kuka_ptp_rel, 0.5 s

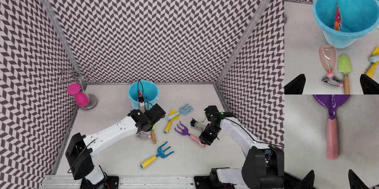R joints 2 78 53 -64 0 -46, 216 -295 79, -1 0 -100, 74 -67 -1, 57. L joints -53 91 80 -54 -40 -54, 303 78 208, 70 12 -71, 17 -99 1, 92. Camera -106 69 884, 64 1 -77, 0 -100 -1

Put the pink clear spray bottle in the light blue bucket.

R: GRIP(57.7)
L: PTP_REL {A1 -4.67, A2 3.56, A3 -11.31, A4 9.53, A5 -7.56, A6 -7.70}
L: GRIP(92.8)
